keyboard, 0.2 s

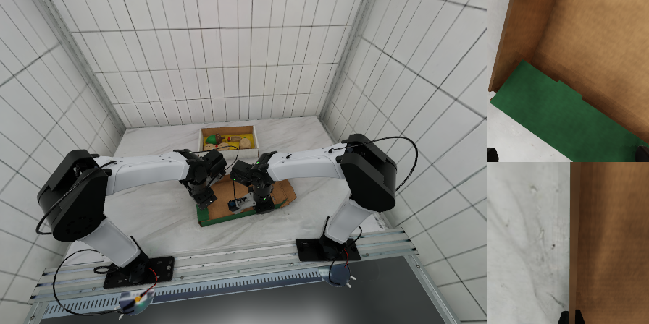R 63 643 330, 3 100 2, -25 -1 97, 2. L -172 616 380, -20 94 27, 64 33 -69, 92. Camera 675, 0 75 66, 100 0 0

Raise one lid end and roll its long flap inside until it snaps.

R> x2 L> a3 f2 s3 k1 q6 l2
